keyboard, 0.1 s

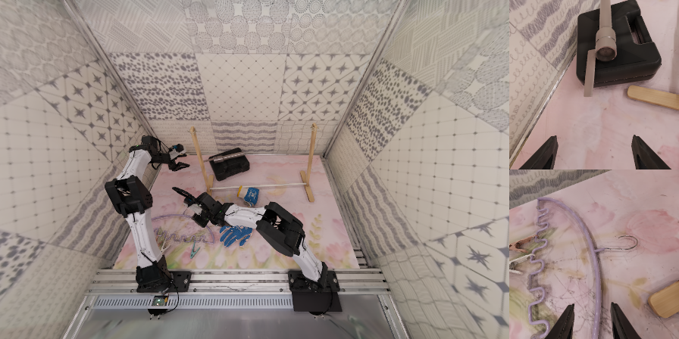R -282 717 298, -75 63 20, 36 13 93, 32. L -396 650 598, 66 61 44, 39 23 -89, 68. Camera 800, 0 77 63, 100 0 0

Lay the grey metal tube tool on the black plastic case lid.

-
